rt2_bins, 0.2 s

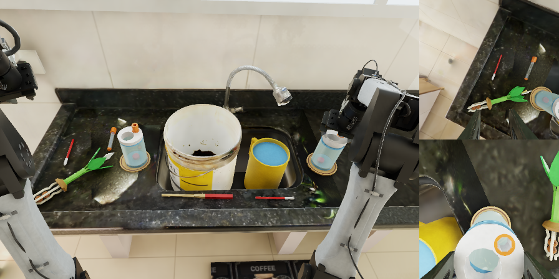R 445 -442 139, 31 -13 -94, -43 -90 -2, 75. L 423 433 300, 43 21 -88, 43 -90 0, 34. Camera -120 6 702, 70 -6 -71, -4 -100 4

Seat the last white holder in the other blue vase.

0 128 128 128 128 128 128 64 128 128 128 128 128 128 161
